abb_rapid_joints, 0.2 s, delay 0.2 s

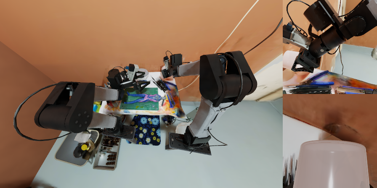R joints 14 108 66 3 1 -16, 497 -83 94, 76 18 -63, 40 -89 22, 66. L joints 1 76 20 55 65 0, 292 65 201, 45 -89 0, -89 -45 2, 92. Camera -81 -1 548, 57 17 -80, 17 -98 -9
T_ROB_R: MoveAbsJ [14.1,108.3,65.9,3.4,0.6,-16.2], vmax, fine, tool0;
T_ROB_R: g_MoveTo 66.2;
T_ROB_L: MoveAbsJ [1.3,76.0,20.2,55.2,65.1,-0.4], vmax, fine, tool0;
T_ROB_L: g_MoveTo 92.2;

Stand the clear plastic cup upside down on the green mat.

T_ROB_R: MoveAbsJ [14.9,98.0,48.8,22.2,-5.5,-34.2], vmax, fine, tool0;
T_ROB_R: g_MoveTo 60.5;
